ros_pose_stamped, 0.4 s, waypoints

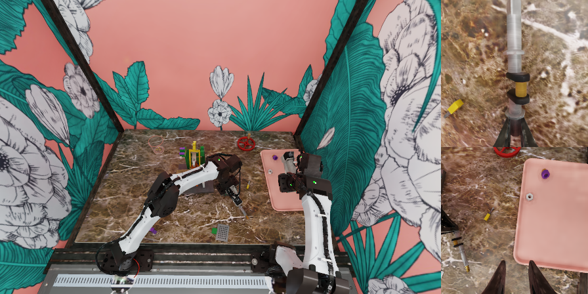R 266 -329 222, 56 10 -82, 16 -99 -1, 25. L 287 -130 35, -12 -33 -94, -50 84 -23, 12. Camera -122 -60 910, 63 -1 -78, 1 -100 2
right_pose: {position: {x: 0.2658, y: -0.3285, z: 0.2216}, orientation: {x: -0.951, y: -0.076, z: -0.299, w: 0.028}}
right_gripper: {position: 0.0251}
left_pose: {position: {x: 0.2867, y: -0.1297, z: 0.0349}, orientation: {x: 0.246, y: -0.953, z: 0.146, w: 0.099}}
left_gripper: {position: 0.0122}

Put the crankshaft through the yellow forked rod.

right_pose: {position: {x: 0.2657, y: -0.3286, z: 0.2217}, orientation: {x: -0.951, y: -0.078, z: -0.299, w: 0.029}}
right_gripper: {position: 0.0258}
left_pose: {position: {x: 0.2908, y: -0.1330, z: 0.0533}, orientation: {x: 0.244, y: -0.953, z: 0.158, w: 0.090}}
left_gripper: {position: 0.0000}
